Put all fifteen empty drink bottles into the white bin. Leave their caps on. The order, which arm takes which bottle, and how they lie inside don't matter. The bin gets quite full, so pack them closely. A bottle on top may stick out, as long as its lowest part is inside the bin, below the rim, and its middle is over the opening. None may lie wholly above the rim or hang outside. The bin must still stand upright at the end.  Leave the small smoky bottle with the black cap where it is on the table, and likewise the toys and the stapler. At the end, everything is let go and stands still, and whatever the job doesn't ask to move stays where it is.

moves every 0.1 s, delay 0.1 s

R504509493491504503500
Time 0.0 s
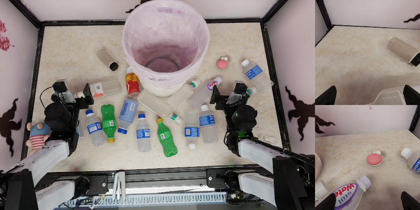C578 R573670310500531595600506498092 L418669309490535593599499512092

R508517487482508505500
R510511487478518512495
R511502491477526518495
R507502490477535521493
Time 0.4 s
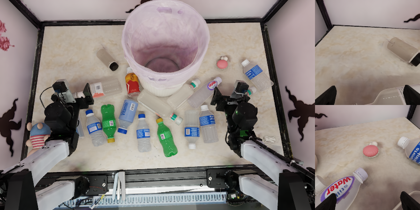C578 R574671308506545589598514487088 L418669309490535593599499512092

R507508484475542521495
R507512471474546517493
R510509460475549512500
R514507446476550504494
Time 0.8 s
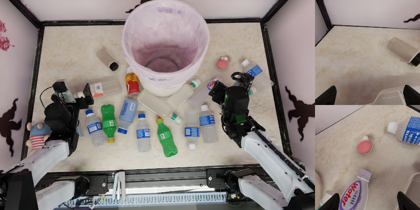C578 R571668307522564573583527451079 L418669309490535593599499512092

R517503436476550497500
R515504432477545491494
R514503433479541486500
R505507452483527487500
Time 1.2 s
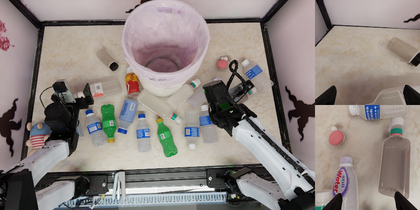C578 R569669294545578544556514418072 L418669309490535593599499512092

R497507473488515490500
R500501487494507493500
R504496493498504494500
R507494493499503494500
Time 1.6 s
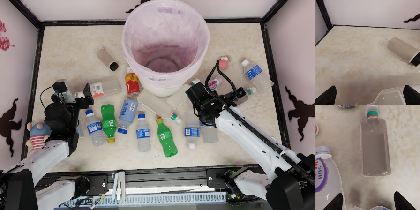C578 R566672289552579532547504412072 L418669309490535593599499512092

R507494495499502494500
R506494495499501494500
R506494496499501494500
R506495497499501495500
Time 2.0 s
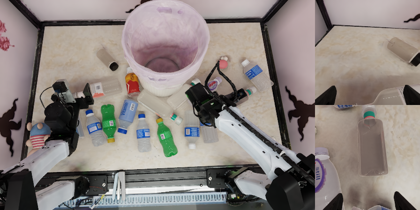C578 R566672288553579531546504411072 L418669309490535593599499512092

R504496498499500496500
R503498499
hold
hold
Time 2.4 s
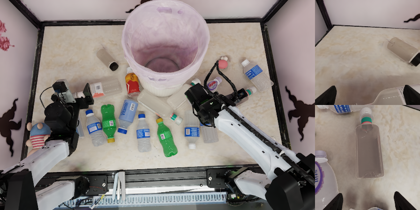C578 R568670287557577530546501411072 L418669309490535593599499512092

hold
hold
R498507510503496503505
R496513519506492504505
R507527523506491504508
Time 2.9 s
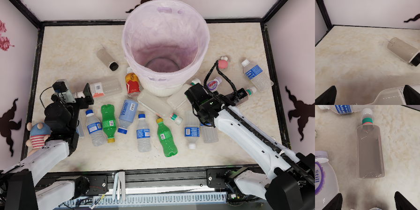C578 R567671289555576533548503413077 L418669309490535593599499512092

R518537523505492502506
R526538518503496501500
R525536515501498501500
R518527507500500501500
